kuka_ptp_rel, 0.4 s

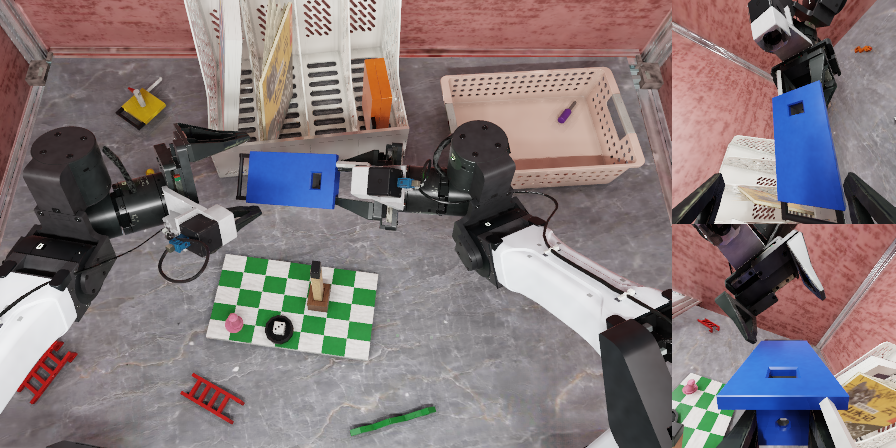R joints 24 100 58 35 -59 -31, 348 13 239, 11 99 -8, 90 -7 43, 32. L joints -8 76 51 8 55 74, 335 109 276, 40 -90 -18, -53 -6 -85, 92. Camera 12 -6 847, 42 1 -91, 2 -100 -1

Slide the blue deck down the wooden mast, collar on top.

R: PTP_REL {A1 4.39, A2 -6.02, A3 -6.99, A4 0.65, A5 12.13, A6 30.58}
R: GRIP(0.0)
L: PTP_REL {A1 0.29, A2 -0.08, A3 -0.19, A4 0.30, A5 0.18, A6 0.01}
L: GRIP(93.9)
